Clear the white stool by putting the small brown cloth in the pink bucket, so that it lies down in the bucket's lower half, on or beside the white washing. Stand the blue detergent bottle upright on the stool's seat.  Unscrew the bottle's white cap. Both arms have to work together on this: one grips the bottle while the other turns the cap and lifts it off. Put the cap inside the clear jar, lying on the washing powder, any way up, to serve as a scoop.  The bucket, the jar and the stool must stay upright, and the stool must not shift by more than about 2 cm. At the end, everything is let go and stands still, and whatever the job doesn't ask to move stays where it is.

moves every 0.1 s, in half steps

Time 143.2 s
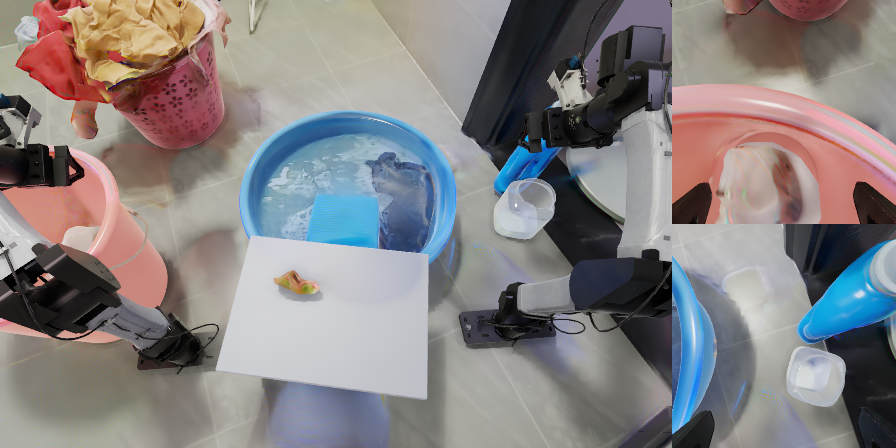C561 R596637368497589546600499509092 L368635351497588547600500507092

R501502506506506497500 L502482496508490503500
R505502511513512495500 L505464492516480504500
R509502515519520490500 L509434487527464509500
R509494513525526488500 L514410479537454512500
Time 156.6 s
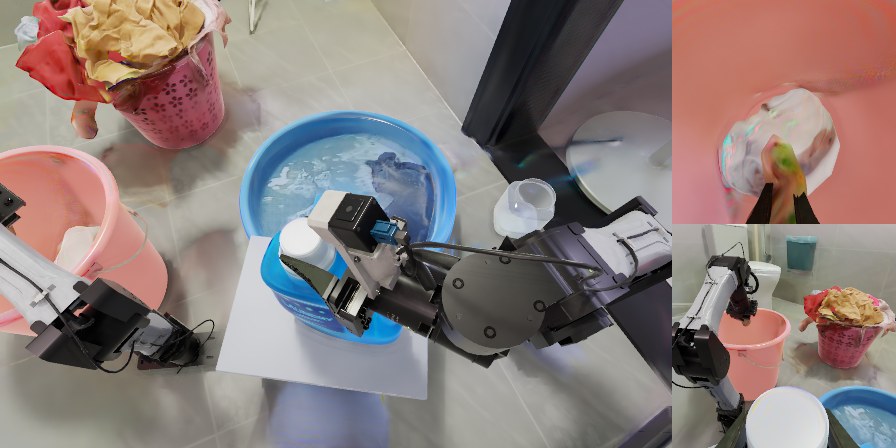C561 R488581292414512550550494586043 L359631323461588527557500582013

R536454518497504514490
R523470514499504510490
R507488507
R496498498
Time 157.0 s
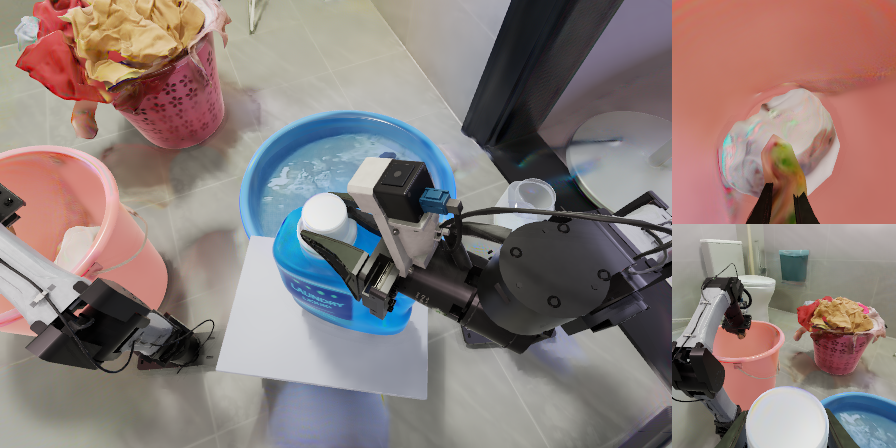C561 R493576294415507552552497585043 L359631323461588527557500582013

R491506493
R491506493
R491506493
R491506493
R493506493
R494514495 L502526484490512495490
R496522498 L503554468481522488490
R494540497 L509596449468540479490
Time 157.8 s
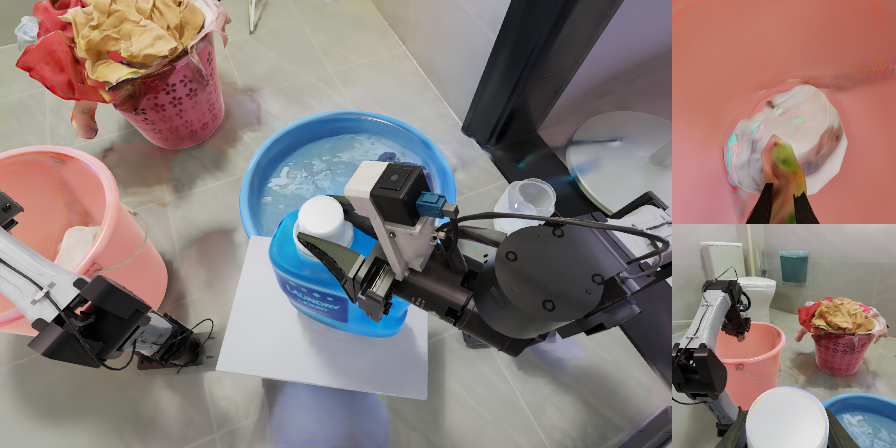C561 R491577294415506552552498585043 L358634320464590524559502580013

R498548498 L516624435461554470490
R506538503 L521634432457564468490
R514526505 L521636432459568470490
R515514510 L520626442464562472490
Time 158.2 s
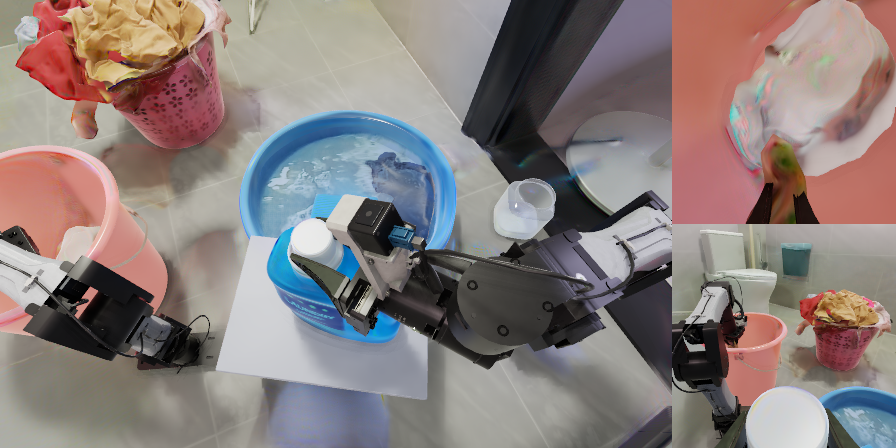C561 R489585293415508552552496585043 L360655309485598510578505563013

R513510511496500502490 L513616451470554479490
R503512510 L509592467479540486490
R497516512496500498490 L508574475485528490490
R495516512 L510552483491516493490
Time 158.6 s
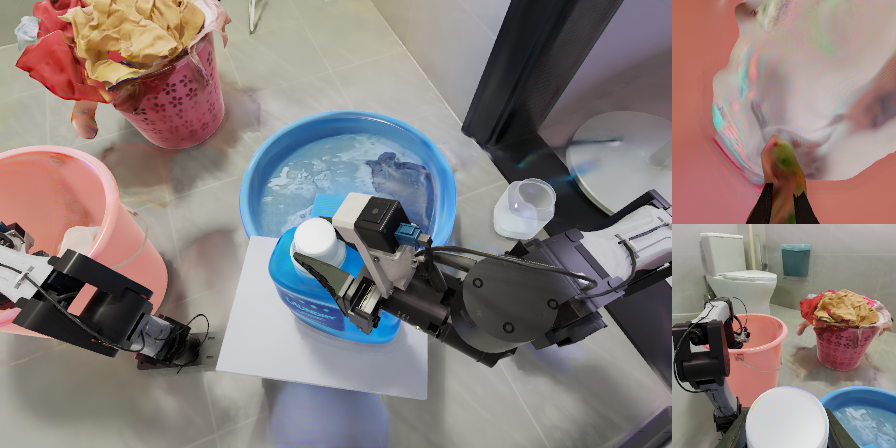C561 R490585293415507552552497585043 L360667304492600503588505547013

R493518509496498496490 L509540487493510493490
R493518507497498494490 L509528489494506495490
R493518505499498494490 L509522491496504496490
R493516505 L509520491496502496490
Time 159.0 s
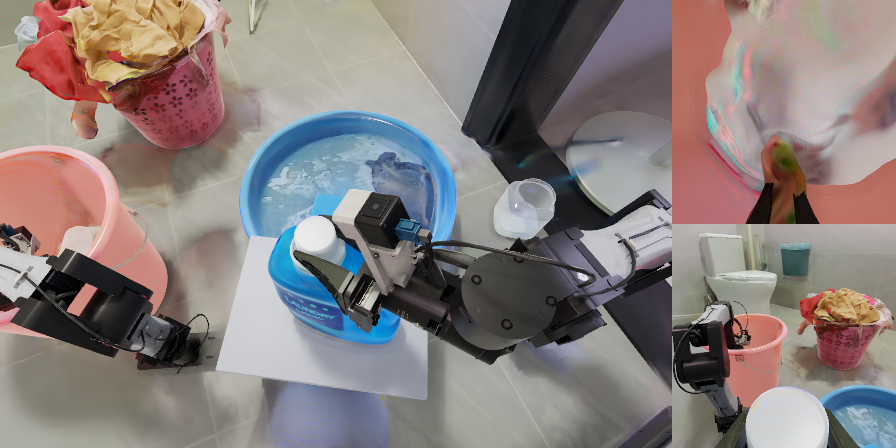C561 R490585293415508552552499585043 L360669304493600502589505545013

R493516505 L509518491
R493516505 L509518491
R493516505 L511518491
R494516503 L509512495
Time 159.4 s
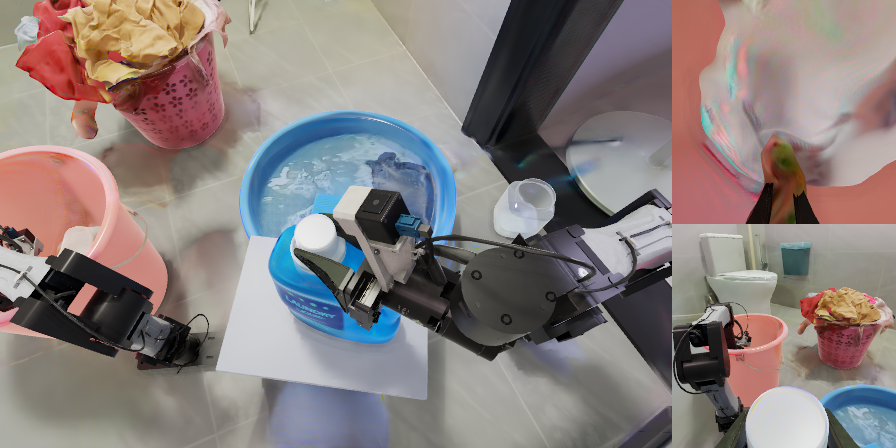C561 R490585294415508552552500586043 L361671303494600501589505545013

R494516501 L504506496
R494516499 L504504496
R492516499 L504502498
R492516497
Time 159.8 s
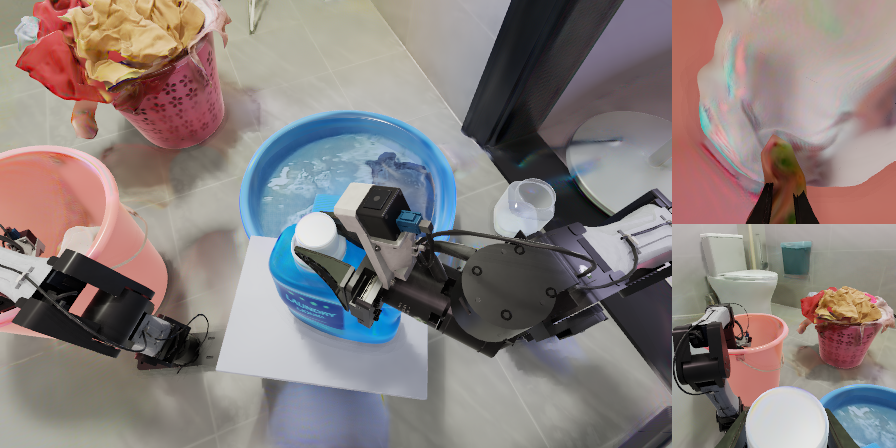C561 R490585294415508551551500586043 L361671303494600501590505544013

R492516497
R494514497
R494514497
R494514497
R494514497
R492514497
R492514497
R494514497
R494512497
R494512497
R492512497
R492510497
R494512497
R494510497502500498490 L500500500500500500533
R494510497504500500490 L500500500500500500533
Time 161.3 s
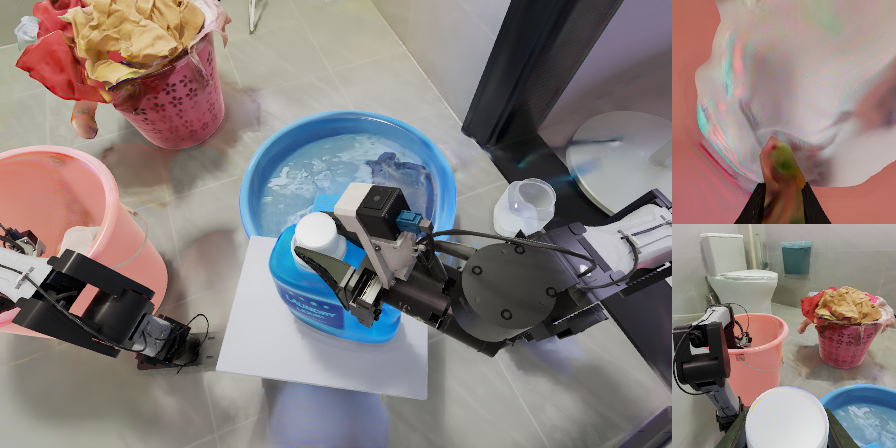C561 R490585294414508551551500586043 L362672303495600501590504544033

R496510498504500500490 L497472506504494502523
R496510498506500503490 L491444511507490507500
R498508498506500503490 L477410530516474518500
R498508498506500503490 L465390547524462524500
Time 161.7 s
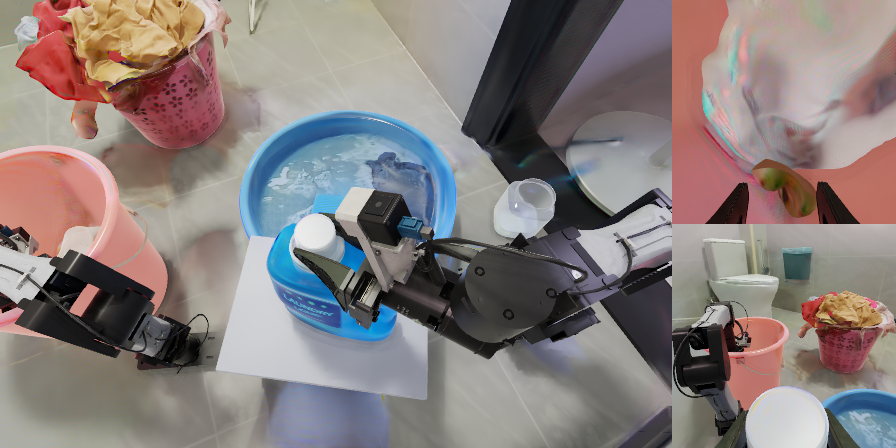C561 R490585294414505551551499586043 L362665303493600502586505550045

R502506500506500505490 L466386561534446527500
R502504500506500505490 L469388571539436528500
R502504500 L472388578545438529500
R502504500502500502490 L474382582549442529500
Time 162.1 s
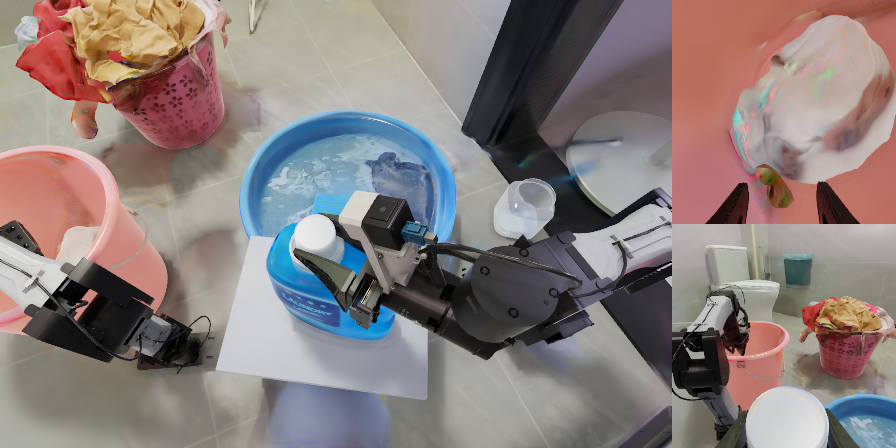C561 R490585294414502551551499586043 L358649313477596513569507572045

R502504500 L471372590555464535513
R502504500 L471364596556482540513
R502504500 L488366599556510542519
R502504500 L504368603552530541514
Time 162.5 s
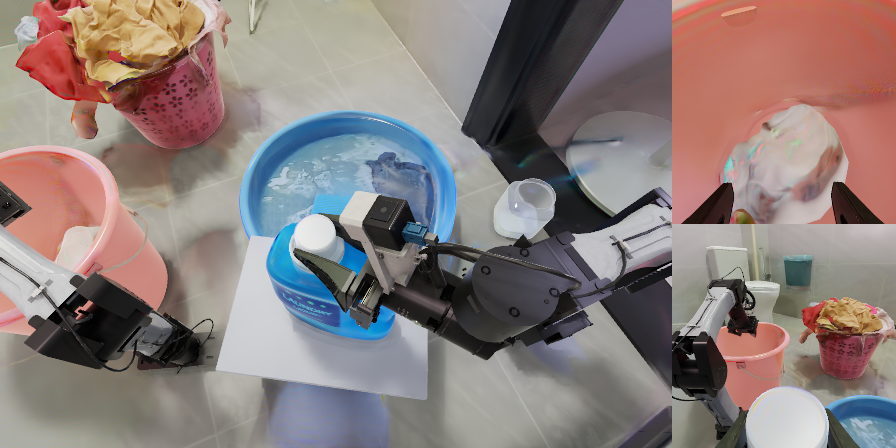C561 R490585294414501550550499586043 L353632328457583535564501577067

R502502500 L540388600547548535517
R502504500 L569402601543560530511
R502504500 L607426595538572522514
R502504500 L634450589533578515509
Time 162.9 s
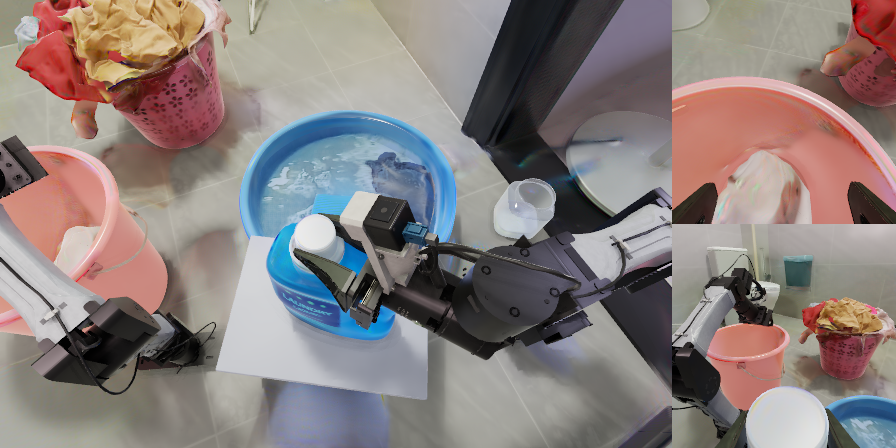C561 R490585294414501550550499586043 L363620343460566564584497555087

R502504500 L651472577527582509506
R502504500 L656476567528584505500
R502504500 L660476550528586503500
R502504500 L667474536530586501500
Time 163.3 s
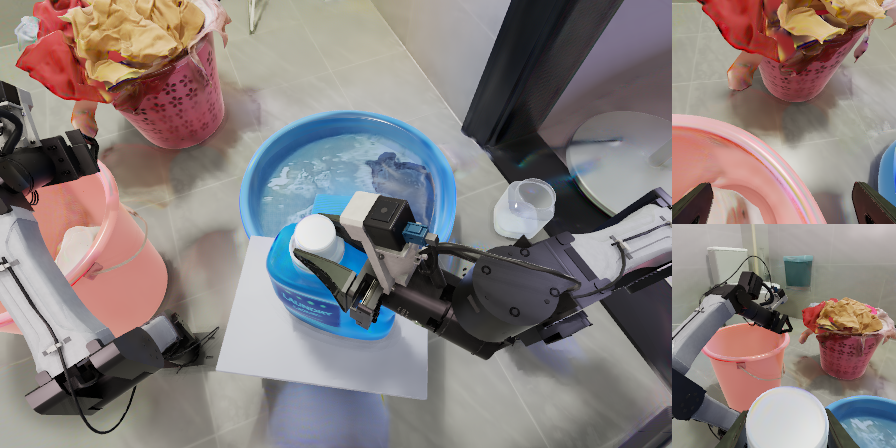C561 R490585294414501550550499586043 L387619353491557582599494515091

R502504500 L671474521530588499500
R502504500 L672474507530588497500
R502504500 L668476488529588493500
R502504500 L665478472529588491500
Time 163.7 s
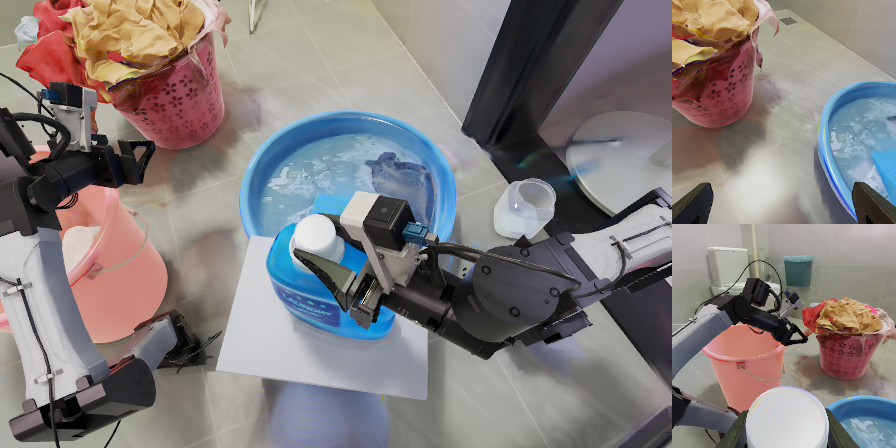C561 R490585294414501550550499586043 L410618355525547585597492476091

R502504500 L659476455529588489500
R502504500 L654476443527590487500
R502504500 L646476428526590484500
R502504500 L639478417526590482500
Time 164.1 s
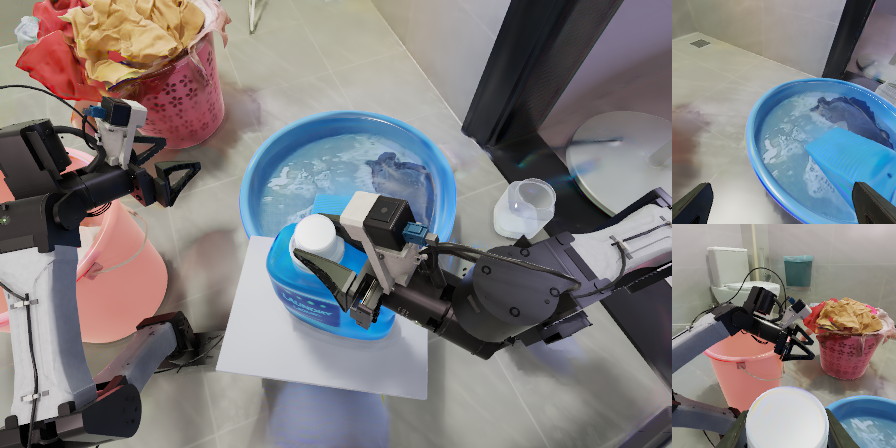C561 R490585294414501550550499586043 L436618347566534567573490432091

R502504500 L628478402526590480500
R502504500 L617478391524590478500
R502504500 L602478381520588476500
R502504500 L591480374519588474500
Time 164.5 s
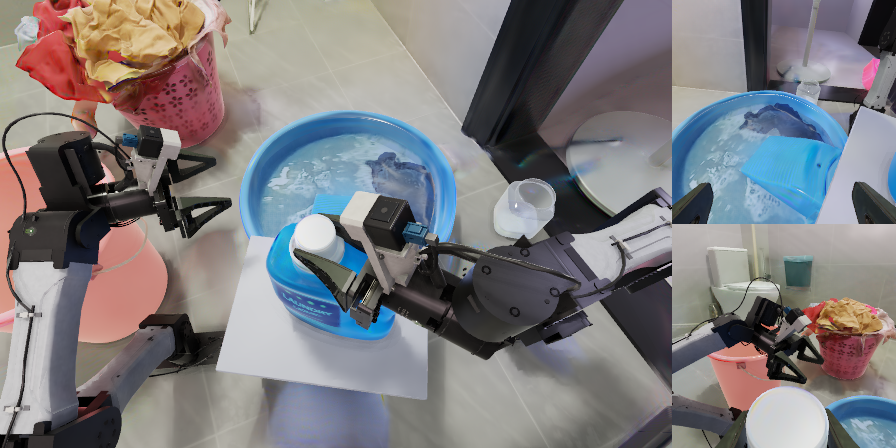C561 R490585294414501550550499586043 L454617332592521533535492407091

R502504500 L575482369517588471500
R502504500 L563486363513588471500
R502504500 L547486370508580475500
R502504500 L534486379500574478500
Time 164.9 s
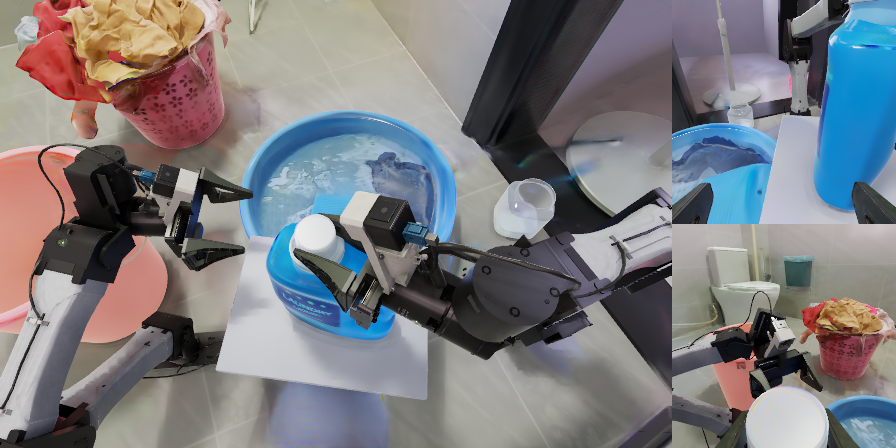C561 R490585294414501550550499586043 L465617313600507493492502400091

R502504500 L519488407495556485500
R502504500 L509494427485542492500
R502504500 L502496454486526497500
R502504500 L499496472484516502500
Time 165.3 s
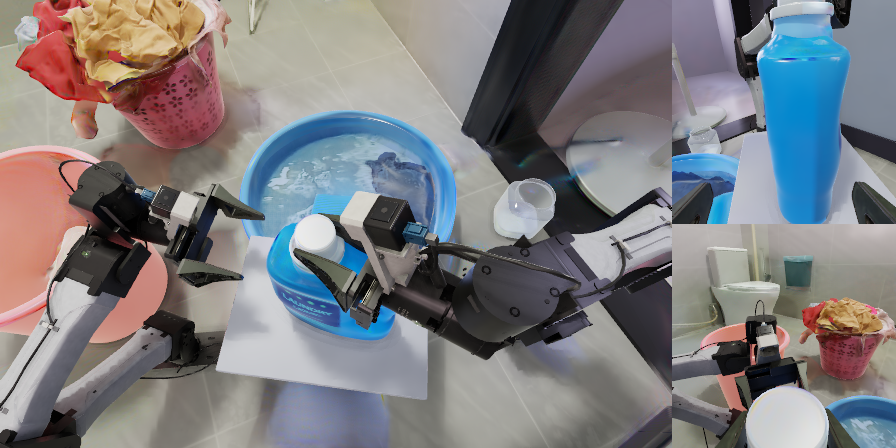C561 R490585294414501550550499586043 L468616304596501474474504404091

R502504500 L498496482483510504500
R502504500 L499494488492508501500
R502504500 L499492488498506500500
R502504500 L499494488498506500500
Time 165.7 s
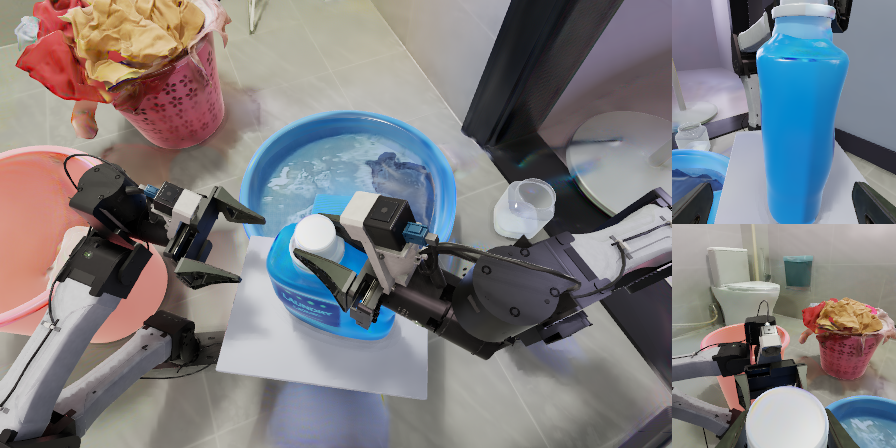C561 R490585294414501550550499586043 L468616303596500471472498404091

R502504500 L499494490
R502502500 L499496494
R502504500 L500496496
R502504500
